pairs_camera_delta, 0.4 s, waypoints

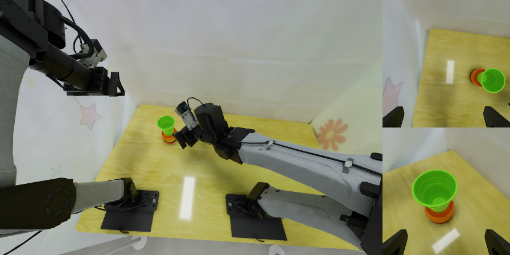R -34 1 523, -62 -15 77, 66 -62 42, 92. L -265 -113 411, 5 10 99, 100 3 -5, 92. Camera 575, -3 -57 -82

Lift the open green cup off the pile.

R: position x=-16 y=+8 z=+4 rotation rx=+1.1 ry=-2.0 rz=-2.5
